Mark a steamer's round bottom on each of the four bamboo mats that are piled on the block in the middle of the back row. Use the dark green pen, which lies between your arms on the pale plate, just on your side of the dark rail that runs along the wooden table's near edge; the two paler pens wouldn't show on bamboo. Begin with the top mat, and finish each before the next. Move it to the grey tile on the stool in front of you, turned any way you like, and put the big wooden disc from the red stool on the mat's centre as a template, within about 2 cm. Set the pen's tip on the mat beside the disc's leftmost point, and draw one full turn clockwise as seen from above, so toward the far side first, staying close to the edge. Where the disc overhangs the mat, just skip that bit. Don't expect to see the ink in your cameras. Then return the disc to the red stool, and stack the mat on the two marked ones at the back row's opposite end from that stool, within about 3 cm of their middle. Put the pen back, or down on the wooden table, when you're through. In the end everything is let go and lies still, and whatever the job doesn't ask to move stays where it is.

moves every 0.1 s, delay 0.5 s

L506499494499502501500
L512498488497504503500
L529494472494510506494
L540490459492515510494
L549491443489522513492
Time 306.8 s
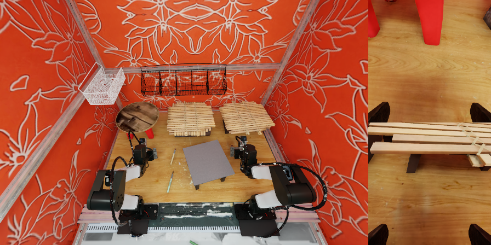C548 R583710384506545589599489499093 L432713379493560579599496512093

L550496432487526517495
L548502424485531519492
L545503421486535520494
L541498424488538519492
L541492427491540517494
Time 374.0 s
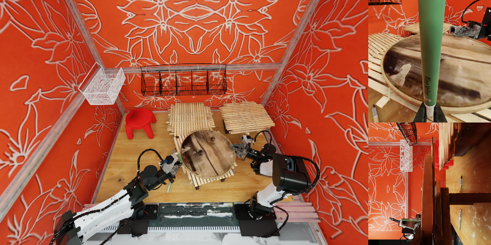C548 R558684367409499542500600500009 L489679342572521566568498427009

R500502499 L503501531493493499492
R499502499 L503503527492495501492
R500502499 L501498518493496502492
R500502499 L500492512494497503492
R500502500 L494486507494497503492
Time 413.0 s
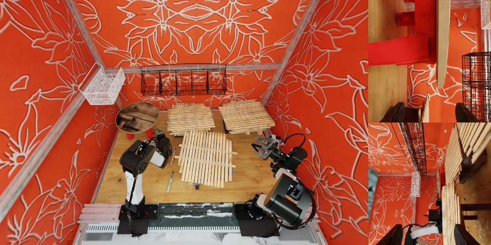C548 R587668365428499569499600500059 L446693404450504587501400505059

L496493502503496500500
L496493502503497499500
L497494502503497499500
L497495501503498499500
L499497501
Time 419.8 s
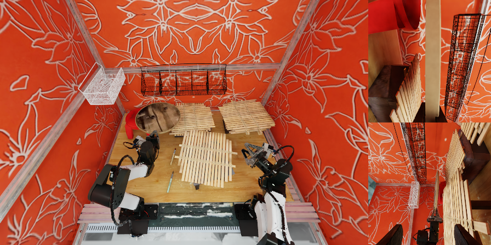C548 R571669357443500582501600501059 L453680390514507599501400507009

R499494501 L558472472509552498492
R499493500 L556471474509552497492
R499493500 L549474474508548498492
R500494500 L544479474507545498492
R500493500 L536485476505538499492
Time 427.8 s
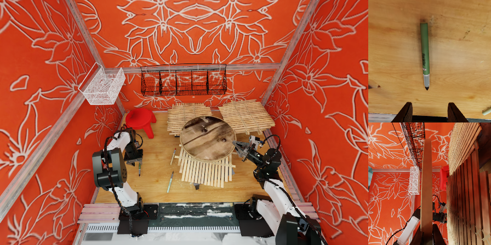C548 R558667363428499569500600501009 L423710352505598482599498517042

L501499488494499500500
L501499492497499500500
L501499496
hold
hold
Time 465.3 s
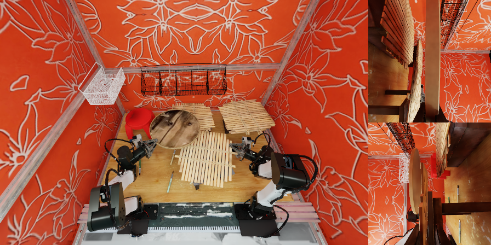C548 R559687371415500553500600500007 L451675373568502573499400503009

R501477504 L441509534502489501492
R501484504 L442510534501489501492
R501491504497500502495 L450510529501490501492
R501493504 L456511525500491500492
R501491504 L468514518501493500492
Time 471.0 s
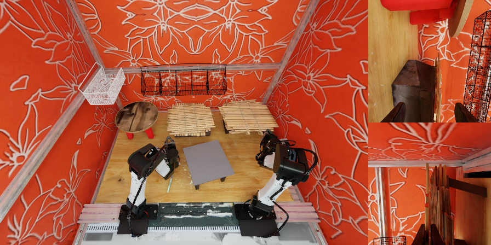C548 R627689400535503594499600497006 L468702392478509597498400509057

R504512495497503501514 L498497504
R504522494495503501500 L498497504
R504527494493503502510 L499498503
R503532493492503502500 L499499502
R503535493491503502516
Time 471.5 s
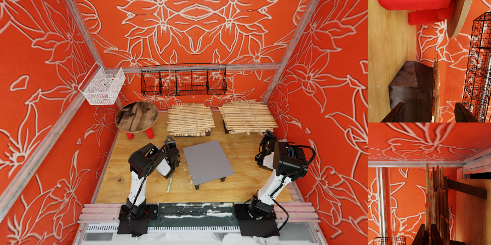C548 R628690401535501594500600499006 L468702393478508597498400508057

R503537493490503502516
R502540492489503503521
R502542491487503503513
R498545494486503504511
R495546497485502504505
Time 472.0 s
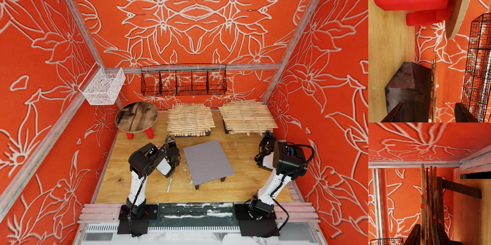C548 R628694401536505593498600496026 L468701394476507597498400507057

R490547503484502504500
R485548508484501504500
R484539509486501503500
R486531507487501502500
R492523502489501502511
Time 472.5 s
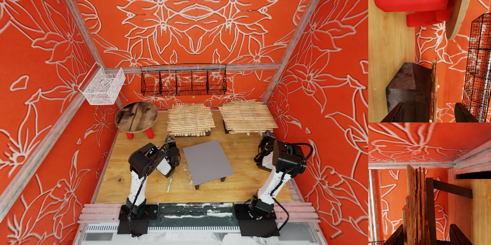C548 R628697401536507593497600494051 L468701394476508597498400507057

R497516500492501501511
R499503498496501500518
R499489499501501498512
R499484499503501498511
R500483500505501498505
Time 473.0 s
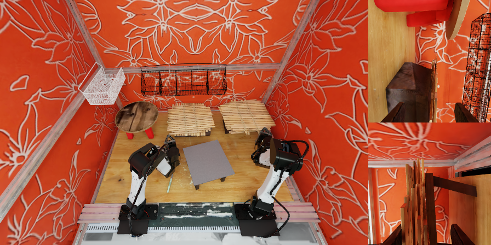C548 R625698406538509592497600492057 L468701394476508597498400507057

R500490500503501499500
R499495499
R499497499
R499497498
R499497498
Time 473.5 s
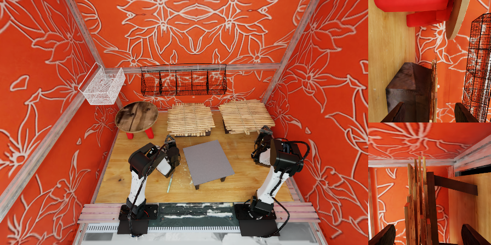C548 R625695407538508592497600493078 L468701394476508597498400507057

R499497498
R499497499
R499497499
R500498498
R500499498
hold
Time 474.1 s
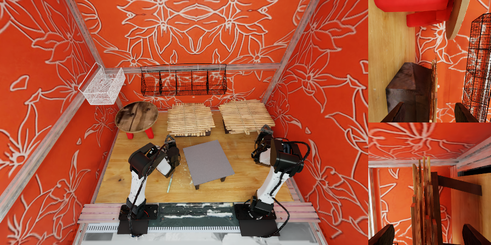C548 R625695407538507592496600494078 L468701394476508597498400507057

R500502499
R499503499
R499503499
R499505492498499499500 L504499503498503499500
R499507485498498499500 L508498506497506498500
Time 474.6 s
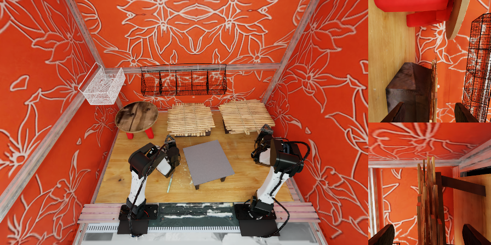C548 R625693407538505592497600496078 L468701394476508597498400507057

R500506476498496500500 L515500511493509497500
R502503472499494500500 L520499515490512497500
R506493470502493500500 L524495518489513496508
R506485470503492499500 L525494519488514495508
R487478474504481499496 L522506517487513497500
R469475476503471500500 L518516514486511499500
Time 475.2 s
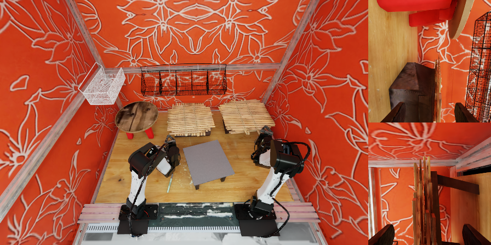C548 R623696403537508592497600492078 L469703395478512597499401512057

R451476476501460500493 L512522507488508501493
R440481474499454501495 L508525503490506502493
R433487470496449501492 L501531494491504504491
R429491466494446502495 L496533489492502505495
R430493461492445503493 L496527485495501505494
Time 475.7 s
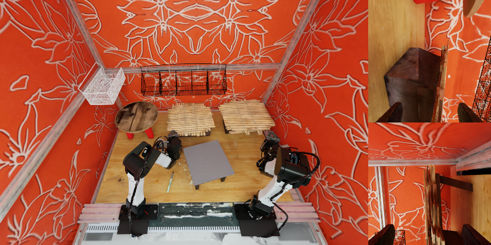C548 R625688389527502596499600498075 L476703404492525596498403525065

R433492457491445503495 L496524482497501506500
R444492459492451504494 L497519475501501506494
R454490463493457504500 L497514471505500506495
R469496472492468505500 L498511467507500506492
R480499480491478506500 L499509466508500505494
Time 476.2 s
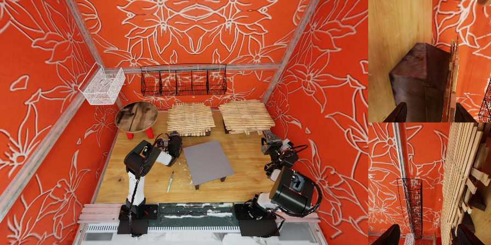C548 R604673377473496596504600506064 L477706405495527596498404527053

R491501489492487506500 L499511469505500506493
R498502494493493506500 L498513472503500506500
R502503498493496506500 L499505481501500505488
R504503500493498505500 L500498488500500504490
R504502501494499505500 L501493494499501503480
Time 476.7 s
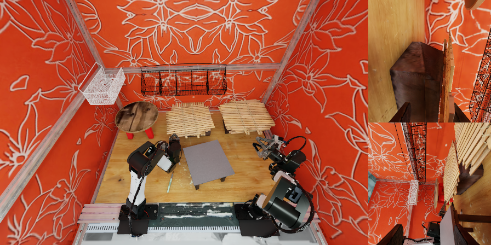C548 R587668365432498573505600506058 L477705398495515599498401515043

R505502502494499505500 L502488497499501502485
R504502502495499504500 L502489497499501501487
R503503501496500503500 L502492497499501502494
R501504501497500502500 L502495497500501501489
R500502500 L502499497500501501492
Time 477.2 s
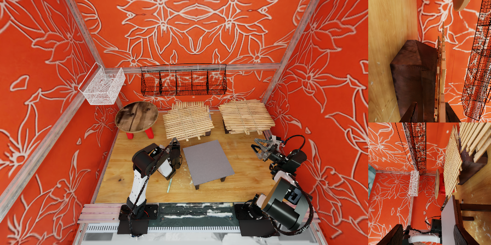C548 R585668363428499570503600504058 L478703393494508600499400508023

R500500500 L502500497500501502494
L502498497501501501494
L502491497502501500494
R499498500 L502484497504501500494
R499498500 L502474497505501500494
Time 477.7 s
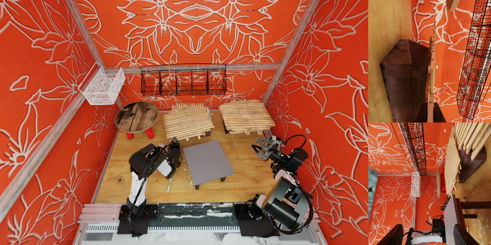C548 R586669363428500569499600499058 L478699393494506600498400506007

L502464497506501500495
L502454496506501500495
L502450497505501499495
L502447497506501497495
L503447498506501495495
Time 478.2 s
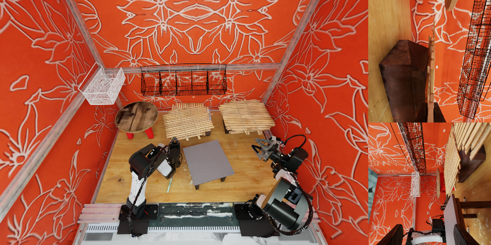C548 R586669363428500569499600499058 L478699393494506600500400506007

L504454498506501495495
L504461498506501495495
L504468498506501495495
L504472498506501494495
L504471499508501493495
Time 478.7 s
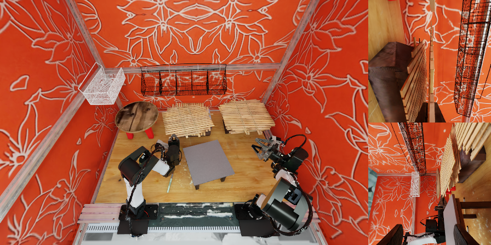C548 R586669363428500569500600500058 L477688393494505600504400506007

L504468499509501492495
L504466499510501491495
L504466499510501491495
L504468499509501491495
L503475499508501493495
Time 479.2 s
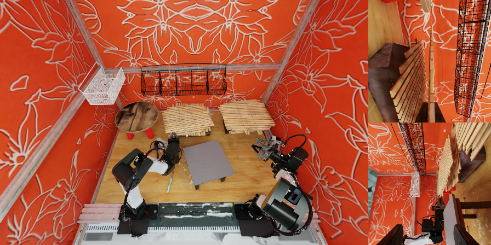C548 R586668363428500569500600500058 L477687393494509599507401509007

L501485499505500495495
L500495499502500497495
hold
hold
hold
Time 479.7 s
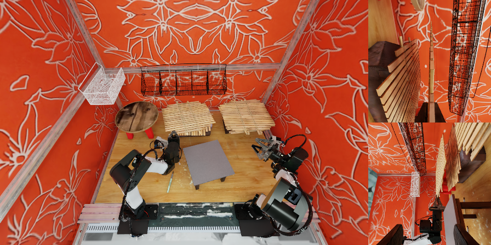C548 R587669363428500570500600500058 L478679393495502600502400502007

hold
hold
L500501499500504501495
L500501497500508501495
L500501493500518502495
